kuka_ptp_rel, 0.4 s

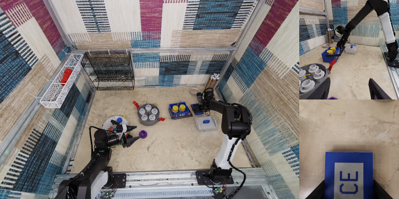R joints -5 116 74 -18 -7 -12, 477 -331 17, 49 7 -87, 15 -99 0, 68. L joints -3 54 8 46 70 0, 206 137 195, 31 -95 0, -95 -31 0, 63. Camera -113 60 882, 63 -1 -78, -3 -100 -1

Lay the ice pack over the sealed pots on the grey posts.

R: PTP_REL {A1 0.71, A2 -5.72, A3 13.40, A4 -20.12, A5 -5.51, A6 -11.02}
R: GRIP(53.9)
L: GRIP(64.2)
